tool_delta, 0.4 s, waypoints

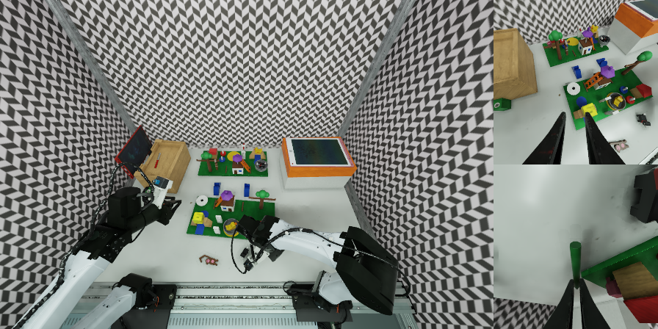R 90 753 203, 19 97 15, -64 0 77, 7. L -262 582 313, 37 59 71, 90 -5 -43, 26. Camera 795, -1 77 64, 100 1 0

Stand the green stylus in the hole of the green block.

R531545421506544545493 L492551489473512484501
